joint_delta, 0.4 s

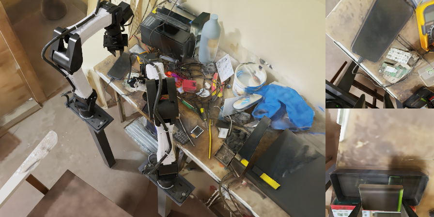R joints 50 113 78 -56 1 -56, 229 39 34, 0 -1 -100, 96 28 0, 42. L joints 10 86 75 -79 0 -35, 249 272 152, 0 0 -100, 71 -70 0, 18. Camera -286 -451 1211, 38 32 -87, 66 -75 1

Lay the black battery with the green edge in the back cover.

R502514481534501507496 L500500500500500500499
